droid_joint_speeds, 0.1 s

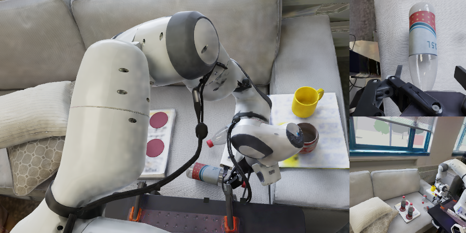R joints -1 69 -21 -115 84 126 7, 346 -93 98, -2 58 -81, 97 -19 -16, 84. Camera 0 -212 1069, 48 30 -82, 15 -95 -26

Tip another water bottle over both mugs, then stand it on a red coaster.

[-0.04, 0.11, 0.13, 0.10, 0.05, 0.11, -0.01, 0.00]
